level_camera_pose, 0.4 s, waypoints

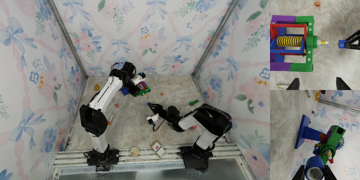R 124 740 434, -72 17 67, -28 -96 -5, 28. L 10 610 483, 41 87 28, 56 0 -83, 53. Camera 859, 1 78 62, 100 -1 0
R531685358428517567472404495028 L502653371541587528556500417053

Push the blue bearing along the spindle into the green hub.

R529677363429506570478403486000 L502653371541587528556500417054
